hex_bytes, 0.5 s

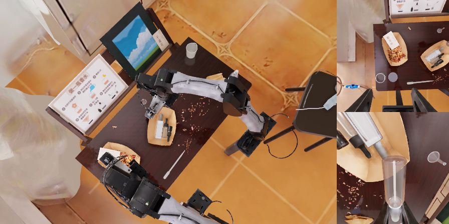R -18 1138 378, 0 100 8, -82 -5 58, 19. L -142 928 52, -33 89 31, 68 0 73, 59. Camera 1230, 0 96 27, 100 0 0

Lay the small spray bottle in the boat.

A607CE7E67AF7D0576FFF800800800800800800596
